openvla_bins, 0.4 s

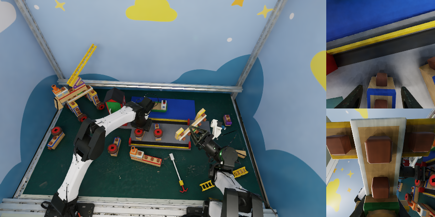R 121 92 765, -72 -65 27, 1 37 93, 31. L -115 110 1028, 5 42 91, 95 25 -17, 57. Camera 901, 3 -62 -78

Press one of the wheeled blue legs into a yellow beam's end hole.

128 128 128 128 128 128 0 131 127 125 130 128 128 148
